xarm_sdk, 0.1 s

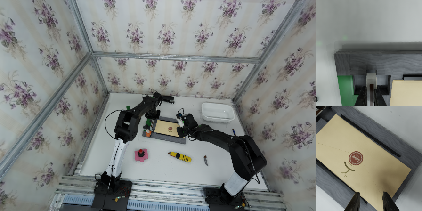R 360 -66 77, 50 28 -82, 50 -87 1, 30. L 465 128 39, 16 -2 -99, -12 -99 0, 12. Camera -127 58 889, 65 4 -76, 7 -100 1
right.set_servo_cartesian([360.1, -66.0, 77.0, 179.6, -35.2, 30.0])
right.set_gripper_position(275)
left.set_servo_cartesian([464.6, 127.7, 39.1, 179.8, -9.5, -6.7])
left.set_gripper_position(104)

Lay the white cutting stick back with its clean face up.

right.set_servo_cartesian([360.1, -66.0, 77.3, 179.6, -35.2, 30.0])
right.set_gripper_position(273)
left.set_servo_cartesian([463.6, 127.7, 50.8, 179.6, -10.1, -6.4])
left.set_gripper_position(73)
